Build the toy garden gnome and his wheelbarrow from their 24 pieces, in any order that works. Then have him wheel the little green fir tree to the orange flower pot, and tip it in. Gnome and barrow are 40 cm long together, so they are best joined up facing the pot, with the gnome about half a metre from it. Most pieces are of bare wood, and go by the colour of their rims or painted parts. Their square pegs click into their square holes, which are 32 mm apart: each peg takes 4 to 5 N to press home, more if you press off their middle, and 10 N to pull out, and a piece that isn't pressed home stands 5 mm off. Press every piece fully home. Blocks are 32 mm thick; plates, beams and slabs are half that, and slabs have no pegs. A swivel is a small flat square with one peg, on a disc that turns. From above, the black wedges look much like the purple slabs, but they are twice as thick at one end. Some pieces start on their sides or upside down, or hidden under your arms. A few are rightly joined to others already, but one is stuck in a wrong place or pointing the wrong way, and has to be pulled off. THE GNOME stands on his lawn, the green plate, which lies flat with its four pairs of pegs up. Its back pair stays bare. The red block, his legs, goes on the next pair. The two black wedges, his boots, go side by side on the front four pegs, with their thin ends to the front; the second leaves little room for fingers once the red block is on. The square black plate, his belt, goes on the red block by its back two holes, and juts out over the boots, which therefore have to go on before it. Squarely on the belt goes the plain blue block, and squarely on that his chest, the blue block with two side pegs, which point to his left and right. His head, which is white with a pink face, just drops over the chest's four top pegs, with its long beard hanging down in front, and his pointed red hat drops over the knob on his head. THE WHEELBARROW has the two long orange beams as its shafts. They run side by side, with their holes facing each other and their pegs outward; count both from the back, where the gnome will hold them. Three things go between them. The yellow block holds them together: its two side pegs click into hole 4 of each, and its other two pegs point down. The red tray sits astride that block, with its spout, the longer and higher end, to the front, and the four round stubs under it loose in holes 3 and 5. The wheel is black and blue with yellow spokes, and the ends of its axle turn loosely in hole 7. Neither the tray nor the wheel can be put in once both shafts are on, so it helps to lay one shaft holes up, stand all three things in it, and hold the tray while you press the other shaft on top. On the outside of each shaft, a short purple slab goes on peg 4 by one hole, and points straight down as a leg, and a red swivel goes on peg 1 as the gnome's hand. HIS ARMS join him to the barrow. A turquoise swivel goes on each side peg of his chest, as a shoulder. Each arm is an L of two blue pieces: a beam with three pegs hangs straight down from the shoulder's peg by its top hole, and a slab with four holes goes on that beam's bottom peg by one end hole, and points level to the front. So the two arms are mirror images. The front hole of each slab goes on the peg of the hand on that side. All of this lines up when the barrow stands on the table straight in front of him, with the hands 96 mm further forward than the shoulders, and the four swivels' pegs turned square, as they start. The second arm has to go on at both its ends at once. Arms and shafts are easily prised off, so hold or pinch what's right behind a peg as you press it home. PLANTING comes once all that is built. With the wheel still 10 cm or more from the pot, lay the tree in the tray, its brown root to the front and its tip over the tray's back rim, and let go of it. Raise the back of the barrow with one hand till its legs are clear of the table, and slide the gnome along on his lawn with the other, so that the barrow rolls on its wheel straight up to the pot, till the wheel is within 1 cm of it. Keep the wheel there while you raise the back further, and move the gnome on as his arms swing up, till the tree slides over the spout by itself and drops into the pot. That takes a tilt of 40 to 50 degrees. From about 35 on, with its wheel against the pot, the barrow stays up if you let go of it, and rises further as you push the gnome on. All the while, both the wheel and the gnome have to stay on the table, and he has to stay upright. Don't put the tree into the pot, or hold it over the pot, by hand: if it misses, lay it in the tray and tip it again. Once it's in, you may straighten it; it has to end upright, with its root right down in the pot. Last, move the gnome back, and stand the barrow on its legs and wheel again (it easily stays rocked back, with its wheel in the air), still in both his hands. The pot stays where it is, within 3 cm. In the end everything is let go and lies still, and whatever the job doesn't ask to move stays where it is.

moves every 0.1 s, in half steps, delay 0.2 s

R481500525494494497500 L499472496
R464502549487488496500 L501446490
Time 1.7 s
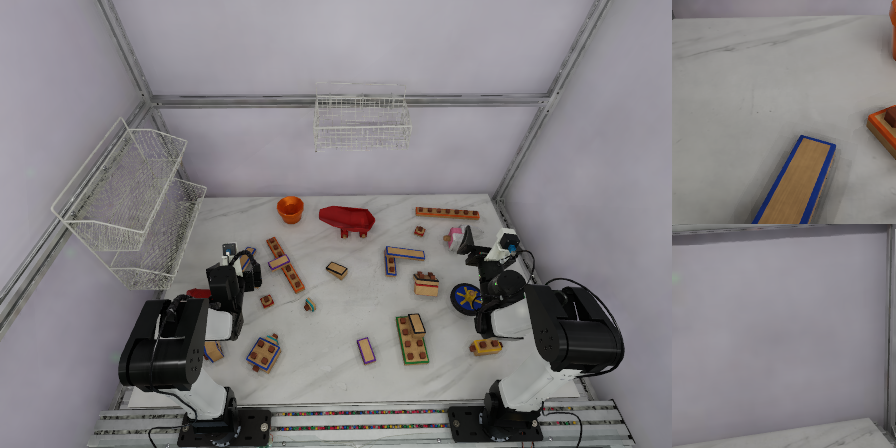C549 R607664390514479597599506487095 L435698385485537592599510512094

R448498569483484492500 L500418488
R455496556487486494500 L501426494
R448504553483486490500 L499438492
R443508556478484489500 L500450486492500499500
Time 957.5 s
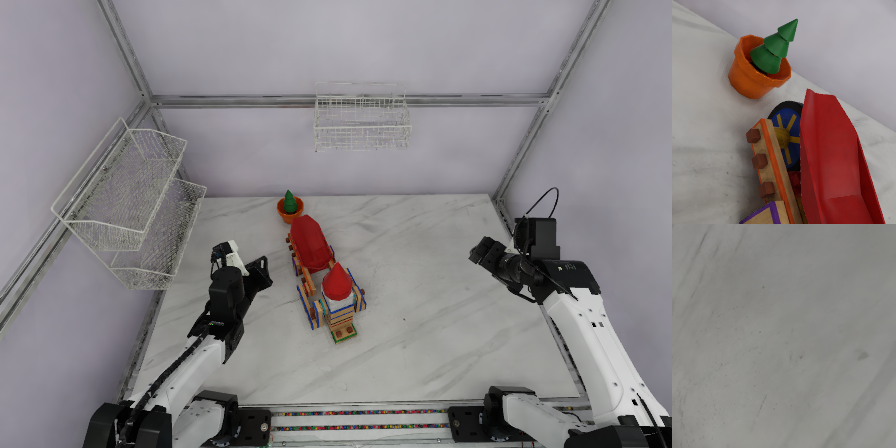C549 R596664364500577564583536457083 L459675373517530594583445503016

R411464515512470513500
R411464511510470513500
R410466508510470515500
R408464506510470515500
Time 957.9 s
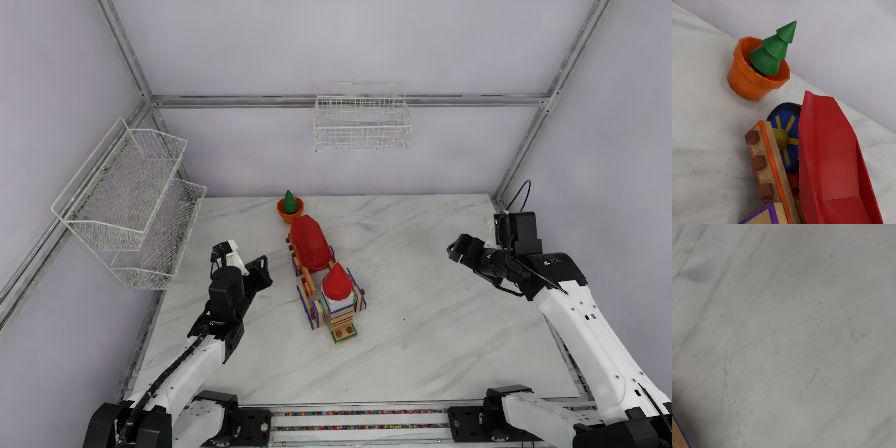C549 R582662366485576563587540473083 L459675373517530594583445503016

R407466500508470515500
R407464496508470515500
R412464493506472515500
R437468496506482513500
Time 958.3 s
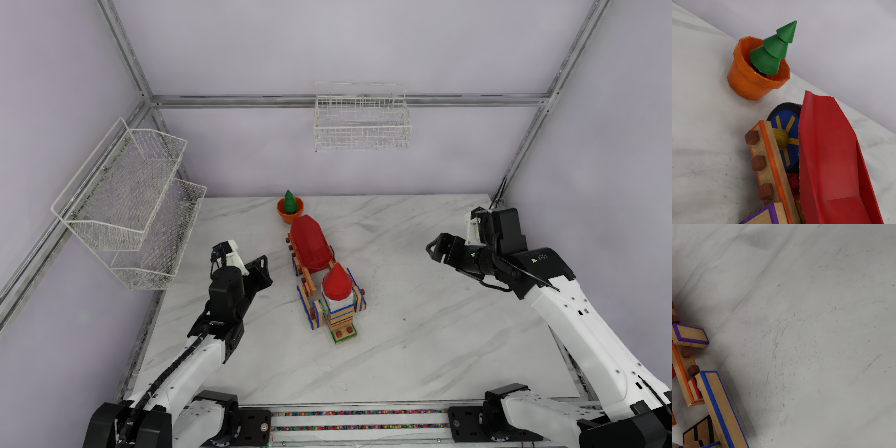C549 R568659365470574561589545489083 L459675373517530594583445503016

R445470495506484513500
R451474494505486511500
R451474494504486512500
R457474495504488512500
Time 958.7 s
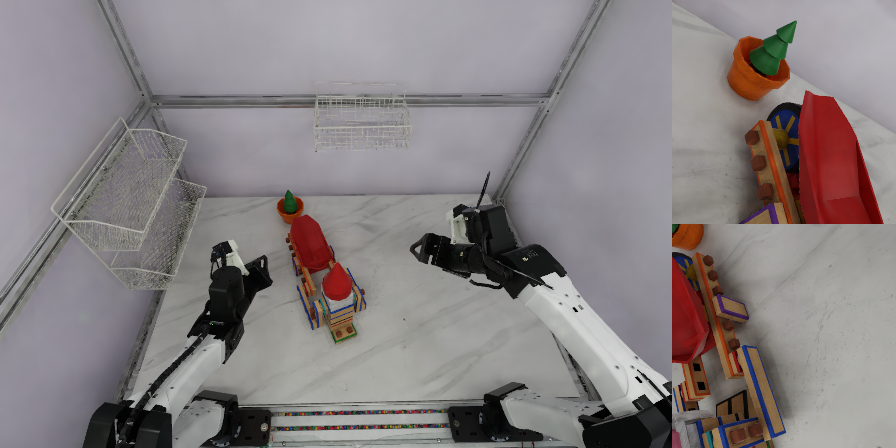C549 R558657364460571557587549500083 L459675373517530594583445503016

R463476497503492510500
R469478496503494510500
R471478498503494510500
R474478499503494510500
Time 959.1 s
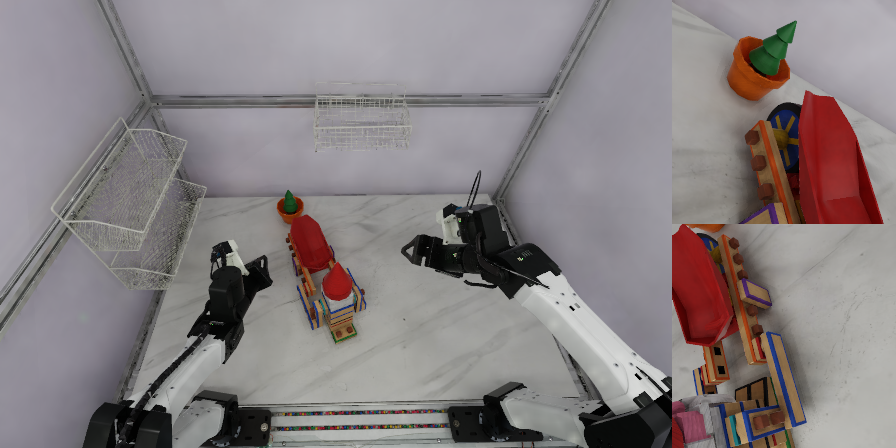C549 R553655362455570555586551506083 L459675373517530594583445503016

R472478500503494508500
R472476500503494508500
R478478501503496508500
R486482502503498508500
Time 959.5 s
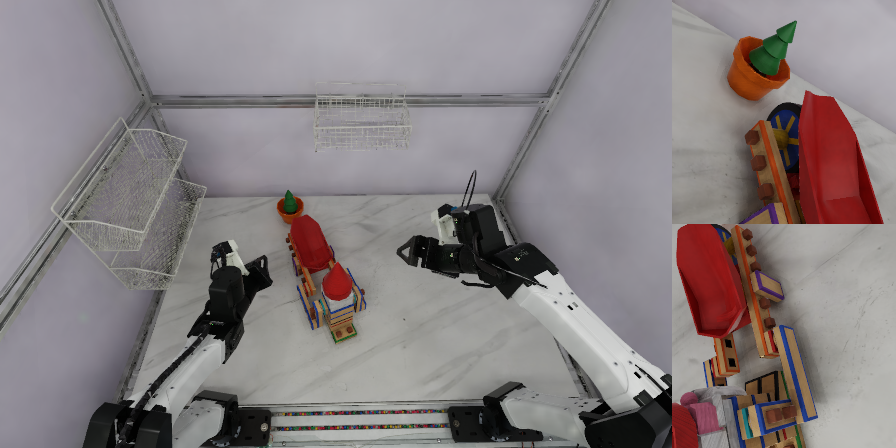C549 R550655361452570553585552509083 L459675373517530594583445503016

R490484503503500506500
R490484503503500506500
R490484503503502506500
R490484503503502506500
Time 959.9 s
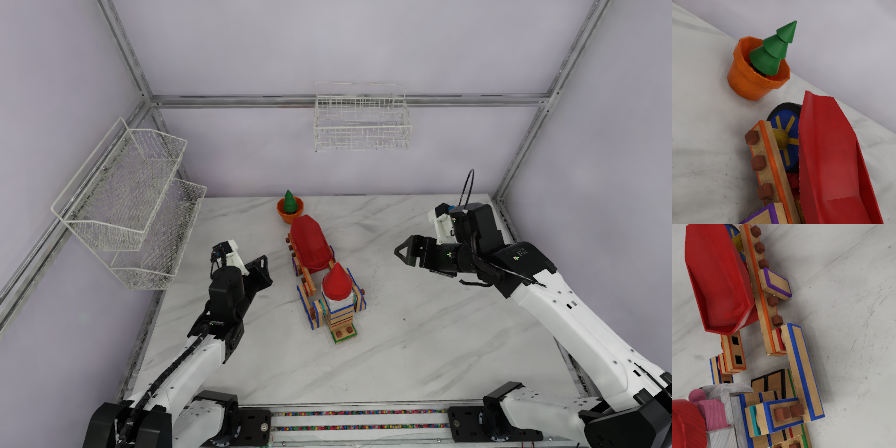C549 R549654361450569552585552511083 L459675373517530594583445503016

R490484503503500506500
R493484505503502506500
R493484505503502506500
R493484505503502506500
R493484505505502505500
R493484505505502505500
R495486505503500506500
R496488502
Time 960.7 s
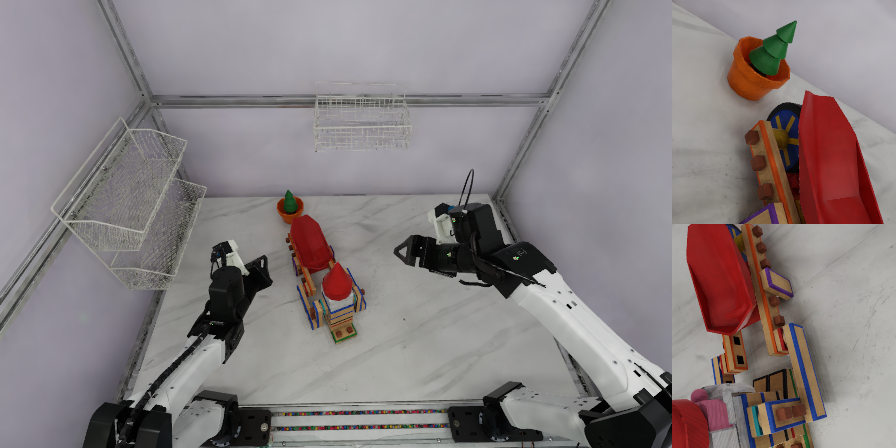C549 R548654361450569552584553511083 L459675373517530594583445503016

R496488502
R496488502
R496488502
R496488502
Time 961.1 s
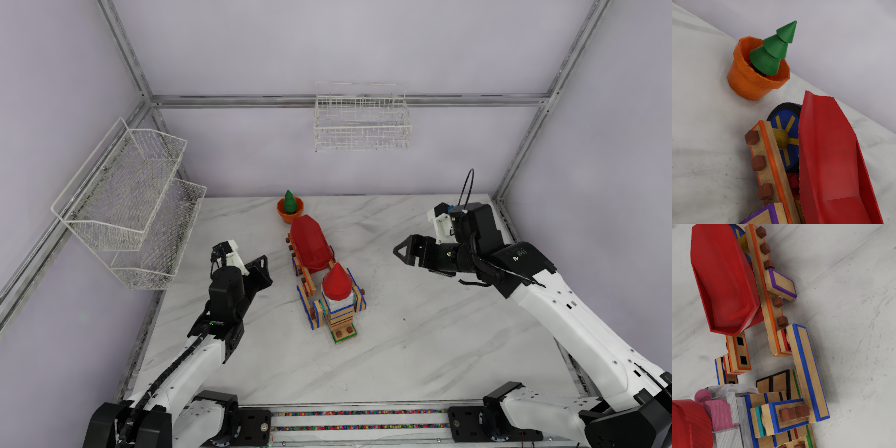C549 R548654361449569552584553511083 L459675373517530594583445503016

R496488502
R498490502
R498494502
R498496502
R498496502
R500496502
